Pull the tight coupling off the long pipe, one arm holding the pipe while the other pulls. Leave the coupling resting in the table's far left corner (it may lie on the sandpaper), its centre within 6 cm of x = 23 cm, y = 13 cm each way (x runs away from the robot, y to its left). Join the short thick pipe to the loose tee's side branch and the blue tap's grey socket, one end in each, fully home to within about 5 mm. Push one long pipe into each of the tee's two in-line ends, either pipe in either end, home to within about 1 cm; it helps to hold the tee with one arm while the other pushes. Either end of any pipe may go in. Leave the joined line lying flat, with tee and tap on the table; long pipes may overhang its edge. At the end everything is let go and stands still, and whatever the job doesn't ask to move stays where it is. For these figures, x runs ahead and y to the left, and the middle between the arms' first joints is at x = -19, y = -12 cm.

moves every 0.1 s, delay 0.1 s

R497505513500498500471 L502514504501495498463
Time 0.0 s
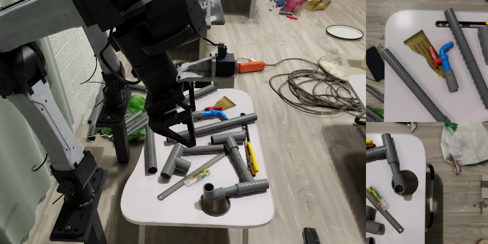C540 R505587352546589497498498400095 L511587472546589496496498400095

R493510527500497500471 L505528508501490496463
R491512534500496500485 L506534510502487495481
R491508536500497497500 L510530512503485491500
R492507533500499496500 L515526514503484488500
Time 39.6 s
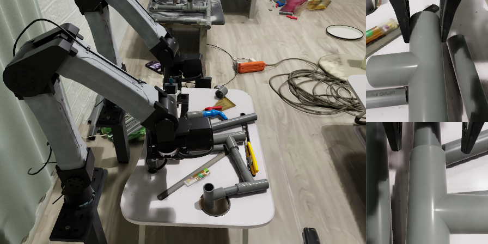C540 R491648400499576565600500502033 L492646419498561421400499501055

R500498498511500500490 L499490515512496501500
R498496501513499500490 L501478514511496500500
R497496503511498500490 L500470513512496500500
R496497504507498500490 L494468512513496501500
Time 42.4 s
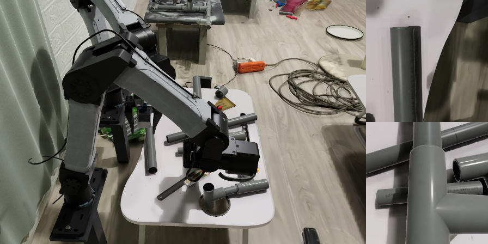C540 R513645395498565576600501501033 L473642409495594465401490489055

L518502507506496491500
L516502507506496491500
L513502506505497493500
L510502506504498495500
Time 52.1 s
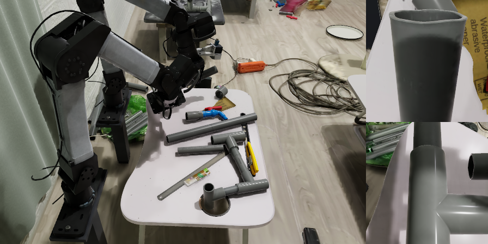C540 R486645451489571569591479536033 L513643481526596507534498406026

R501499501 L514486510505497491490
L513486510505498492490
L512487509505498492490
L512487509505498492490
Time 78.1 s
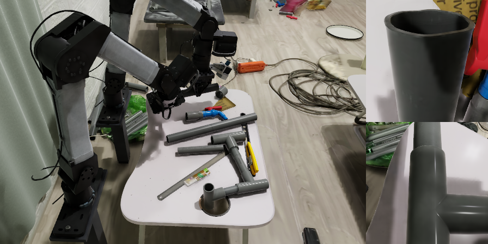C540 R485646451489571569591480535033 L512649469489599495537500407026

R502497501 L497503501
R502497501 L498502502
R502497501 L498502502
R502497501 L498502502
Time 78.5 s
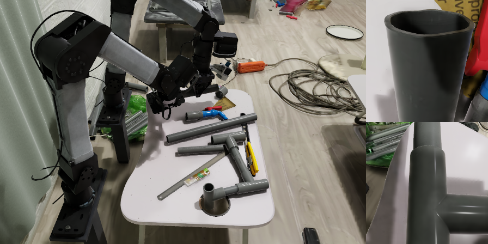C540 R485646451489571569591480535033 L512650469488599495537500407026

R502497501 L498502502
R502497501 L498501502
R502497501 L498501502
R502497501 L498501501
R502497501 L498501501
R502497501 L498501501
R502498501 L499501501
R502498501 L499501501
R502498501
R502497501
R502498501
R502498501
R502498501 L495502501499499502490
R502498501 L492502501499497505490
R502498501 L491501501499497503490
R502498501 L491500501500497501490
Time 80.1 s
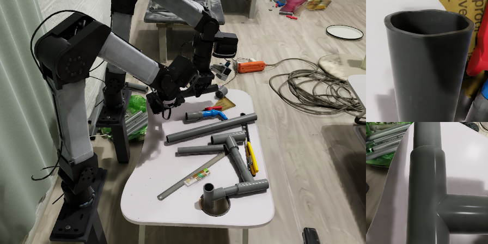C540 R485646451488571569591480536033 L512650469487599496538501407026

R503497501 L490499499500499500490
R504497502 L491497497500502499490
R506496503501502497490 L493496495500504499490
R508495503501503497490 L493496493499506500490
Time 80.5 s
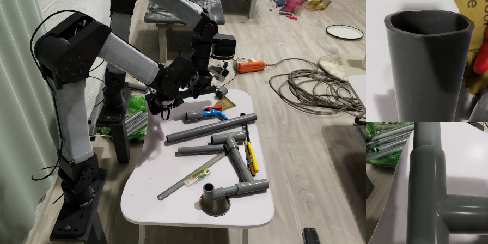C540 R483647450486572568591481538033 L510651469486599496539502408026

R508495503501503498490 L492498493498505502490
R508495503502503498490 L490499493497504503490
R508495503502502498490 L489499495496502504490
R508494503502502498490 L487500496496500504490
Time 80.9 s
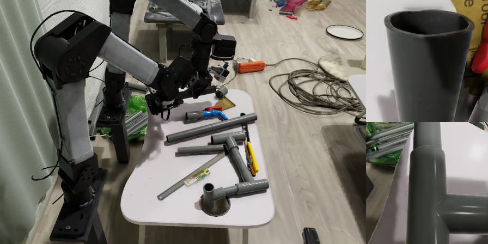C540 R483647450487572568591481538033 L510651468487599497538503408026

R508494504502502498490 L487499498497498504490
R508494504502503498490 L488498499497497503490
R509494504502503497490 L489496499498498501490
R509494504502503497490 L490495499498498499490
R509494504502503497490 L491494497498501498490
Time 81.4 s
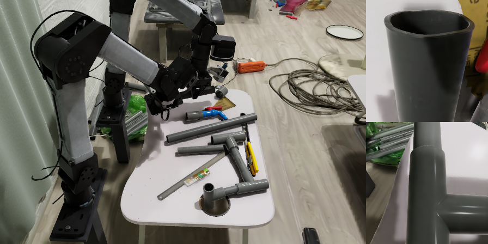C540 R483647450486573567590482539033 L509651468486599497539503408026

R511493505503503497490 L493493496498503498490
R511493505503503497490 L495493496498503500490
R511493505503504497490 L498494496497503501490
R511493505503504497490 L498494496497503501490
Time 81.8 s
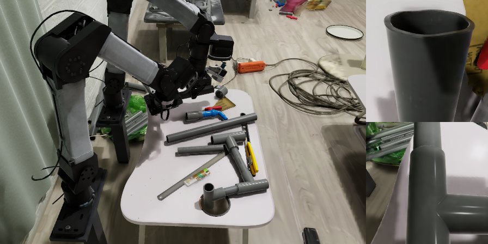C540 R483647450486573567590481539033 L508651468487599498540503408026

R510493504503504498490 L498494496497503501490
R509494504502503498490 L497496496497503501490
R509494504502503498490 L496496496497503501490
R509495504502503499490 L496496496497503501490
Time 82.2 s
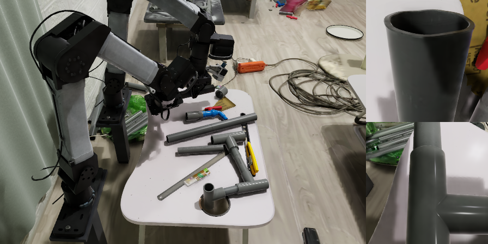C540 R483647450487572568590480539033 L509651469488599498540503408026

R508495504502503499490 L496496496497503501490
R508494504502503498490 L496496496497503501490
R508494504502503498490 L496496496497503501490
R508495504502503498490 L496496496497503501490
R508495504502502498490 L496496496497503501490
R508495504502502498490 L496496496497503501490
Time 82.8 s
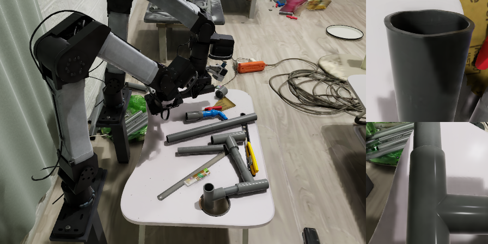C540 R483647450487572568590481538033 L509651468488599498540503408026

R508495504502502498490 L496496496497503501490
R508495504502502498490 L496496496497503501490
R508495504502502498490 L496496496497503501490
R508495504502502498490 L497499499496500504490
R507495504502501498490 L498501502495497506490
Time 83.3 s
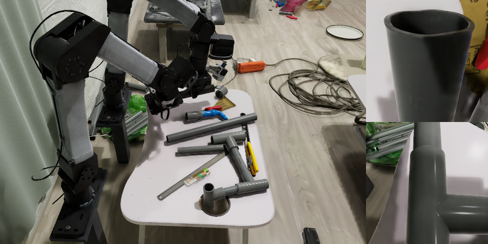C540 R483647450487572568591481537033 L509651468488599498540503408026

R507495503502501497490 L499498502497498503490
R507495503502500497490 L498495502499498498490
R506495504502499496490 L497493500500501496490
R505495504502499496490 L496492497500503495490
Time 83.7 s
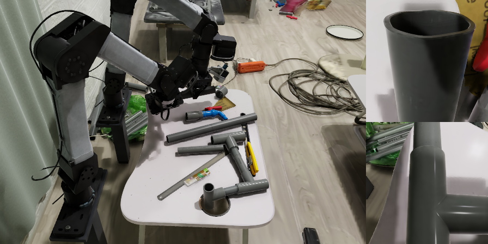C540 R483647450487572568592482536033 L509651468485599497539503408026

R506495504503500497490 L496494496499506497490
R506495504503500497490 L495496493498508500490
R505495504502500498490 L494499493497507504490
R505495504502500498490 L493501495496505507490
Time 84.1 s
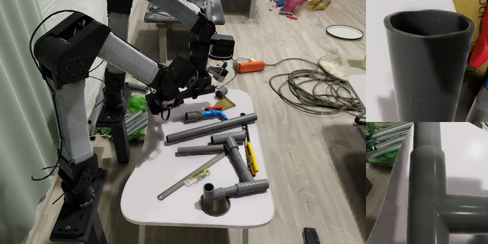C540 R484647450488572568591481536033 L509651467488599497537502407026

R503496504 L492503499496501508490
R502497504 L490504501496498508490
R502497504502499497490 L489502504497495505490
R502496504502499497490 L490499506499493502490
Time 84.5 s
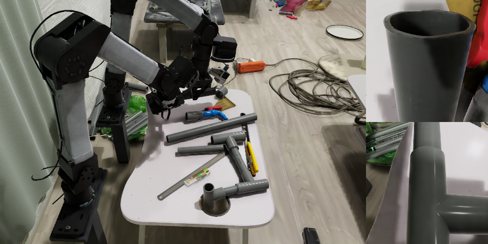C540 R484647450488573568592482535033 L509651466484599496536502407026

R503496505503499497490 L491496506500494499490
R503496505503499497490 L492493506501495496490
R504496505503500497490 L495491503501498495490
R505496505503501497490 L496491500502502495490
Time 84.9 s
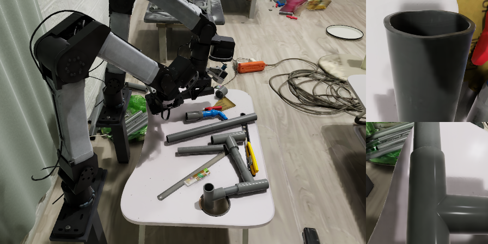C540 R484647450487573568591481538033 L508651467486599495539501408026

R506496504502502498490 L498494500500503498490
R505496504502502499490 L500497499499503501490
R505496504502502499490 L500497499498503502490
R505496504502502499490 L499498499499503502490
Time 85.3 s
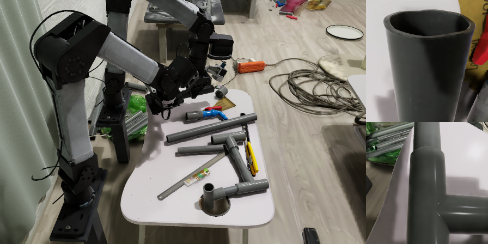C540 R484646450488573568590480538033 L508650468488599496539502408026

R503497503502502500490 L497498499499502502490
R503498503 L496499499
R503498503 L496499499
R503498503 L496499499
R503498503 L496499499
R503498503 L496498499
R503498503 L496498499
R503498503 L496499499
R503498503 L496499499
R503498503 L496499499
R503498503 L496498499
R501500502 L496501499500501501490
R500503501502500500490 L496502499501500500490
R501508501504501500490 L497508500503501500490
R501514502506501500490 L498513500505501500490
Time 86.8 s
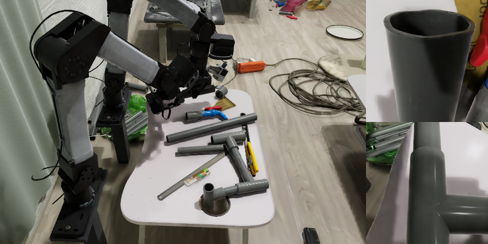C540 R484646450488573568590480538033 L509650467487599497539502408026

R502520504508501500490 L499518502506501500490
R504523505509502500490 L501522504507501500490
R505526506508501500490 L502524505505501500490
R505526505507501500490 L502524504504501499490
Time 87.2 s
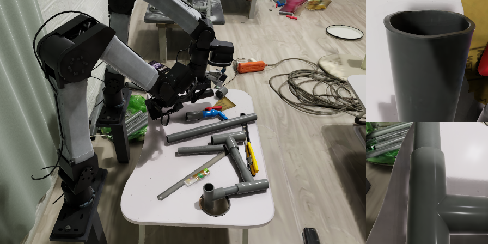C540 R483651450488571570591480536033 L508655467486599502538507408026

R505523505505501499490 L502521503
R505521503505501499490 L502519502
R505517502504501499490 L502515501
R504514502504501499490 L501513500
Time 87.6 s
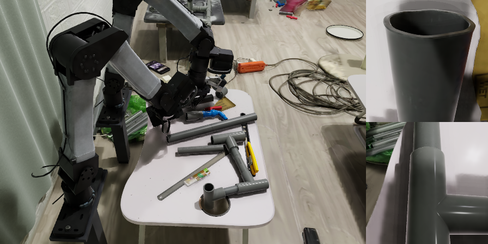C540 R484658451488569571591479536033 L508661468486599504538509408026

R503510501503501500524 L501509499499501499524
R503508500503501500524 L500507498499501500524
R502508499502501500521 L501506498499501500521
R476530485492499511500 L509506499499503496500
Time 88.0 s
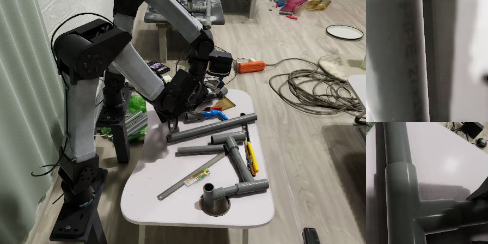C540 R494651456499559581588462529055 L506662468483598505541511409048

R460547475485497519500 L510506500499505496500
R459547475485497518500 L510506500499506496500
R458539475484497519500 L511499499499507496500
R458530475484497519500 L512491499499507495500
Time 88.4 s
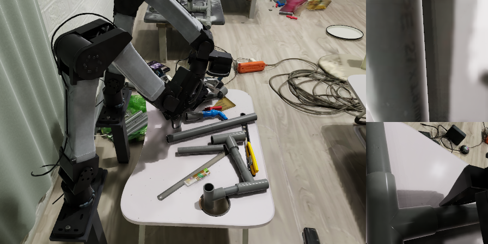C540 R495650457502556583587458527055 L505662467481598503542511410049

R461511476485498517500 L516478501500507493500
R464496476487499516500 L525466503501506489500
R469490472488504516500 L533459508501510483509
R476493469487508518500 L536455512500514478509
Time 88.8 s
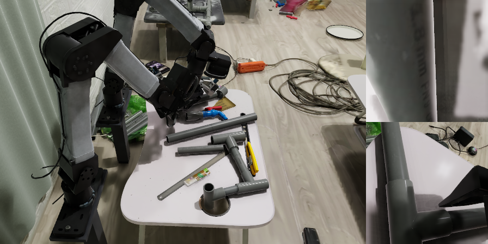C540 R491645456499557582587460528055 L499658465471596501540513409051

R484507465486515522500 L533462518499520475505
R491519461485520525500 L533471523499525474500
R497527459486524526500 L532479527499528473500
R500529458486526526500 L530483529499530473500
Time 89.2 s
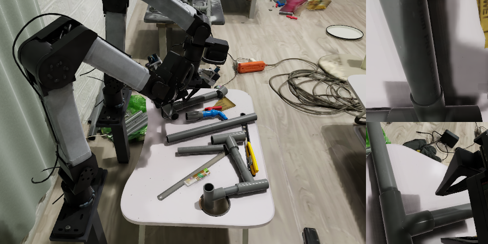C540 R491636453506556583592465517055 L499650467479598500530506405058

R505526459488528524500 L529484529499532473500
R504523461489527523500 L535482529500533470500
R502524462490527523500 L539481530500533468500
R502524463490527524500 L539480530501533467500
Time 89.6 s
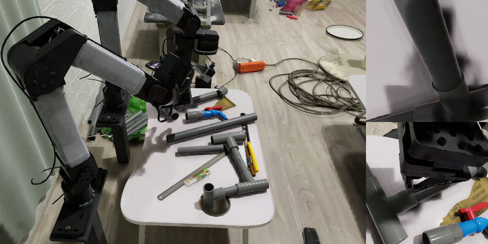C540 R498634445521557579597475492055 L496648472486599495509496400058

R502525462490527524500 L539480531502533467500
R502526462490527524500 L539479532503533467500
R502528462490527524500 L537479530503534467500
R502527462490528524500 L534480528503534467500
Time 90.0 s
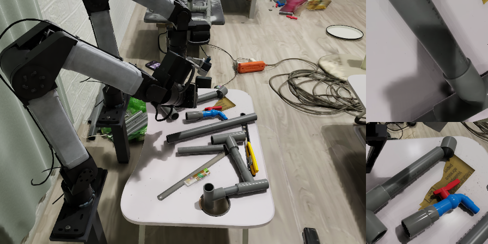C540 R505632439535558573593484467055 L495646477497599488486488402058

R504528467491528523500 L528482521503534468500
R508528473492528521500 L523483515503534469500
R513530483492529518500 L518485508504534470500
R517535490492529517500 L514486505504534471500
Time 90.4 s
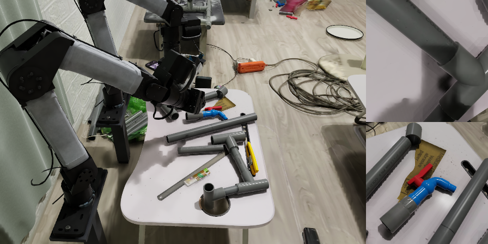C540 R512632434548561563583494444055 L492646477505597478462481409058

R520541495492529516500 L511487504503533472500
R521541498493529514500 L509488504503533472500
R524537498493530512500 L508490504503532472500
R523535498493530511500 L507491503503532473500
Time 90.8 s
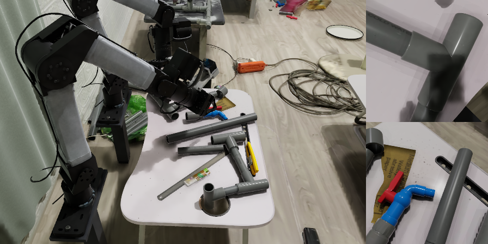C540 R522637438558564550566500425055 L485645472508594467440478423058

R513531493493523510500 L514490508505525475500
R509531490492521510500 L515491509506523475500
R506533488491519510500 L515492510507521476500
R506533491490518510500 L514493511507520476500
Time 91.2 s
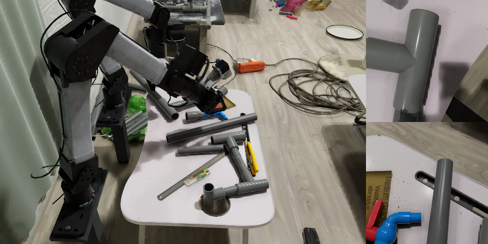C540 R531639441567563539548503412055 L480645468507590458425477438058

R501536489490515511500 L516493512508518477500
R494535485489510512500 L516495513508517478500
R489533482488507512500 L517495514508516478500
R486532482487504512500 L517496515508514479500
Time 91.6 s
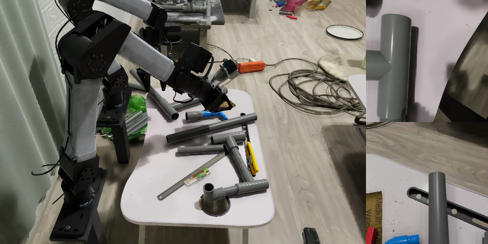C540 R536639444572562532537506407055 L477645466506588453417479449058

R484533482487503512500 L517496515508514479500
R483534483487502512500 L517496514509514479500
R483535483486501512500 L516497514509513479500
R483533484487501512500 L518497516509511480500
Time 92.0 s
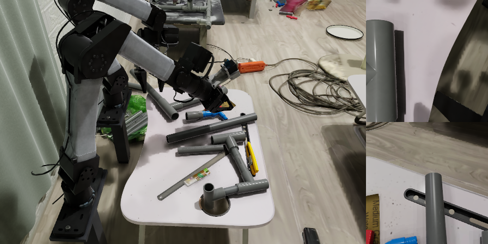C540 R536640443572563530534505406055 L475645464505586450412480457058

R485527485489500511500 L521497518510508481500
R487520487491500509500 L523497519510507481500
R490513490493500506500 L524498520510506481500
R493510492495500505500 L524498520510505482500
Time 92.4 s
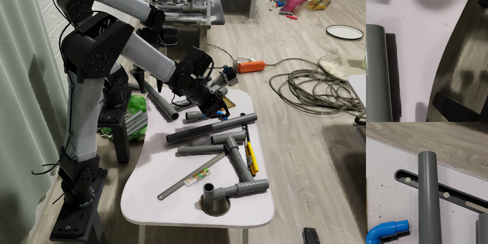C540 R533645441568569525534501406055 L474644463505586448410481460058

R495507495496500503500 L524498520511505482500
R496504497498500502500 L523498519511505483500
R498502499 L522499517509504486500
L518499515507502489500
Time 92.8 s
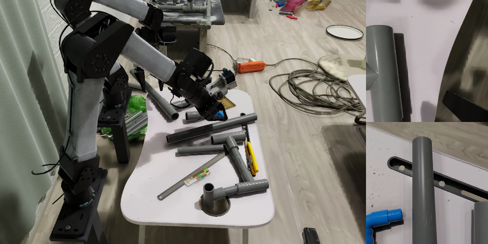C540 R532647439566572522533498406055 L475644465510587451408490463058

L515500511505501493500
L509501507503500496500
L505501504
L502501501
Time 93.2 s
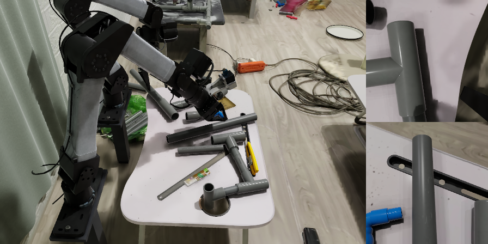C540 R532647439565572522533498406055 L479644468516588456407499464058

hold
hold
hold
hold
hold
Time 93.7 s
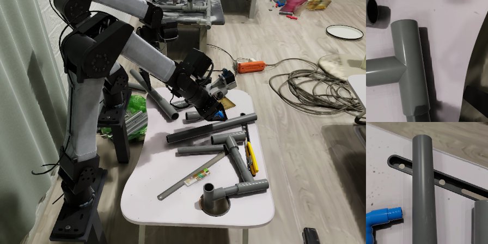C540 R532647439565572522533498406055 L480644469517588456407500464058

hold
L503506498494497498500
L507513496488493495500
R508512503500498500486 L510519494484492493500
R515525506500497500486 L511521491482492491500
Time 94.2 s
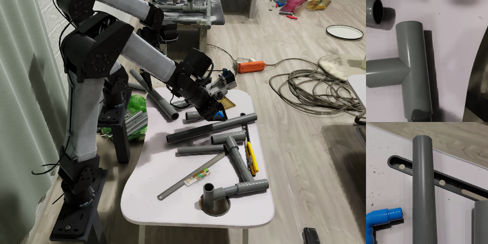C540 R532647439566572522533498406052 L481646469519585451409497459058

R515525506500497500492 L511514493487495491500
R512521506501497500500 L511513495490496490500
R511510505502497499500 L511514495491496490500
R509507506503497498500 L507519495493497493500
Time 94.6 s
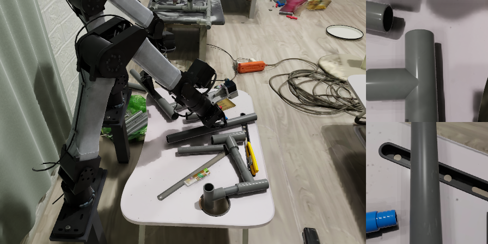C540 R534657440564574521534497406042 L483651467528576442412496453058

R507511504502497499500 L504520496495499495500
R505513503 L503519498498500495500
R503515501 L502520499500500496500
R501511499 L501514498500500496500
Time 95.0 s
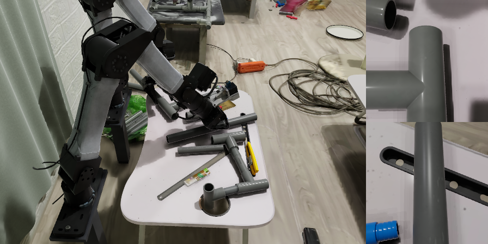C540 R536660442565572523535498406042 L484657466531573438413496451058

R500508498 L500508498500500497500
R499506497500499501460 L500504498500500497460
R499507496500499502460 L498503496499500498460
R498508496499499502474 L497502495498500499461
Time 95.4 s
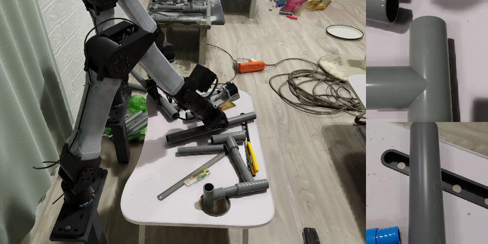C540 R536660442566571524535499406027 L485660467532573439413498451036

R498508496499498502474 L497503496499500499469
R498508496499499502474 L497503496499501500469
R498508496 L497503497500501500469
R497508496 L496503498
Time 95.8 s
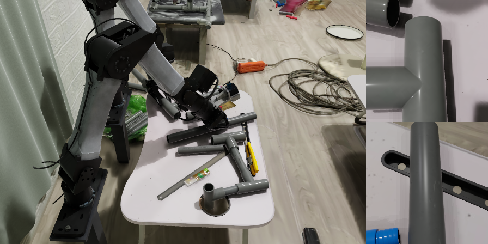C540 R537660442566571525536500407027 L486659466534571438413499451032

R497508496 L496503499
R496493496 L496492500
R496478496 L497482501
R491469489498497503490 L497471501
